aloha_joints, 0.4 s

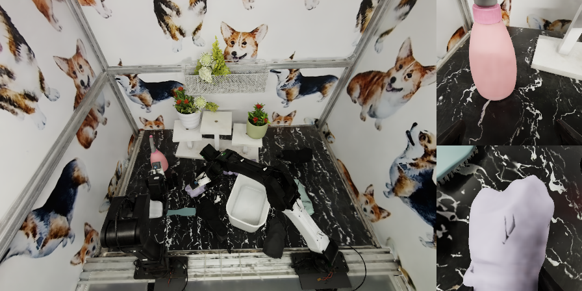R joints 46 142 123 -48 -23 -79, 339 156 47, -5 53 -85, 76 57 31, 50. L joints 3 91 20 46 -7 -4, 379 343 78, 89 16 -41, 19 -98 1, 90. Camera -125 72 885, 64 0 -76, -3 -100 -2
[0.053, 1.589, 0.355, 0.798, -0.119, -0.076, 1.00, 0.802, 2.480, 2.143, -0.837, -0.403, -1.387, 0.55]

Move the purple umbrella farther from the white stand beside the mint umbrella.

[0.053, 1.589, 0.355, 0.798, -0.119, -0.076, 1.00, 0.709, 2.025, 1.921, -0.997, -0.409, -1.407, 0.47]
